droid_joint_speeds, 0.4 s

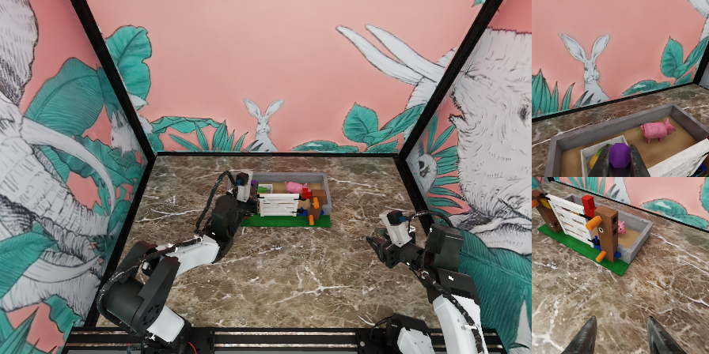R joints -13 40 35 -34 -38 -28, 246 -259 192, 74 45 -51, 52 -85 0, 47. L joints -32 90 39 47 -6 -2, 414 99 215, 92 -38 -7, -38 -92 3, 18. Camera -106 61 884, 64 0 -77, 1 -100 1

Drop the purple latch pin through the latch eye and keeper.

[0.00, 0.00, 0.00, 0.00, 0.00, 0.00, 0.48, 0.00, 0.00, -0.01, 0.00, 0.00, 0.00, 1.00]
